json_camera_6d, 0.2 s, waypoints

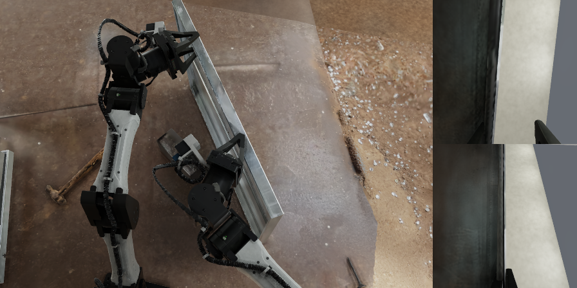R 50 -10 717, 45 -83 34, -5 -40 -91, 3. L -50 -245 808, 87 -46 16, -10 -49 -87, 42. Camera 1081, 0 -40 -91
{"right": {"position": [0.050, -0.010, 0.717], "rotation": [-0.894, -0.390, 0.221, -0.051, -0.402, -0.914], "gripper": 0.003}, "left": {"position": [-0.050, -0.245, 0.808], "rotation": [-0.478, -0.741, 0.471, -0.098, -0.488, -0.867], "gripper": 0.042}}

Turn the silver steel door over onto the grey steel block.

{"right": {"position": [0.050, -0.010, 0.717], "rotation": [-0.895, -0.389, 0.220, -0.050, -0.402, -0.914], "gripper": 0.000}, "left": {"position": [-0.047, -0.241, 0.816], "rotation": [-0.459, -0.799, 0.388, -0.038, -0.419, -0.907], "gripper": 0.044}}
